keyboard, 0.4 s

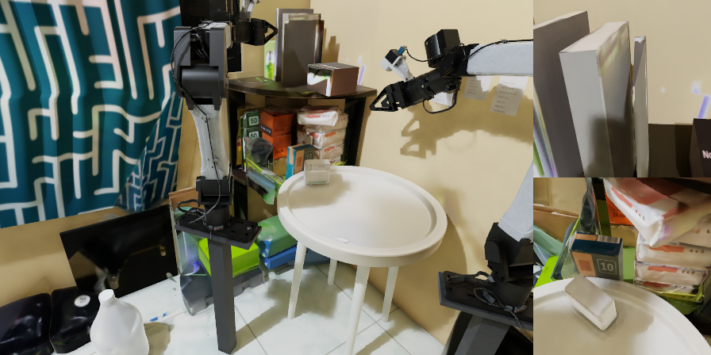R 310 221 846, -59 53 60, 73 4 68, 60. L 8 50 1041, 74 0 67, 67 7 -74, 42. Camera 987, 0 47 88, 100 -1 0

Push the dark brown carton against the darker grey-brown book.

R> a39 f3 w50 i4 e7 j3 L> a56 f12 s24 e2 z7
